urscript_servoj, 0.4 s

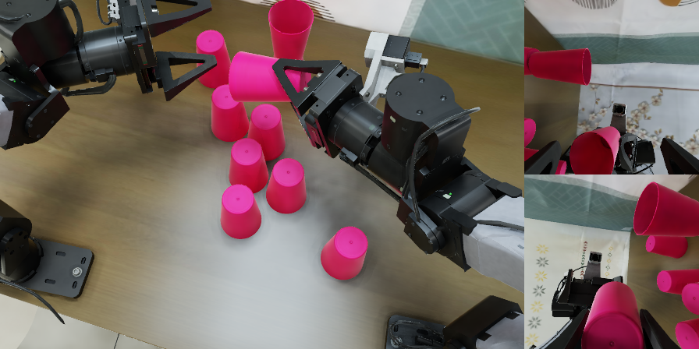R joints 45 63 28 24 -9 76, 240 -26 209, 57 80 -20, 5 -27 -96, 50. L joints -21 68 23 43 42 -91, 277 89 218, 46 -89 -4, 6 -2 100, 91. Camera -96 -68 705, 39 9 -92, 21 -98 -1
servoj([0.7779, 1.1002, 0.4906, 0.4160, -0.1628, 1.3260]) # right
rq_move(117) # right
servoj([-0.3673, 1.1841, 0.4071, 0.7457, 0.7330, -1.5909]) # left
rq_move(2) # left

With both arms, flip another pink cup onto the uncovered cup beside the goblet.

servoj([0.8825, 1.1826, 0.4275, 0.7478, 0.0294, 1.5423]) # right
rq_move(122) # right
servoj([-0.3771, 1.1687, 0.3916, 0.7830, 0.7112, -1.6025]) # left
rq_move(0) # left
